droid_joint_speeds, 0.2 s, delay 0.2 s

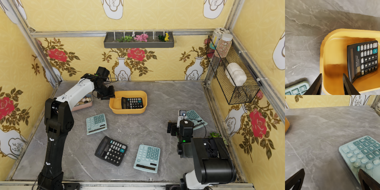R joints 2 84 14 41 1 3, 345 -297 62, 88 1 -48, -1 -100 -4, 93. L joints -19 134 122 -57 6 -25, 505 111 106, 31 -22 -92, 5 -97 24, 36. Camera -149 -120 859, 67 3 -75, 2 -100 -3

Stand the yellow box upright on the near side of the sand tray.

[0.00, 0.00, 0.00, 0.00, 0.00, 0.00, 0.00, 0.02, 0.01, 0.00, 0.00, -0.04, 0.05, 0.61]
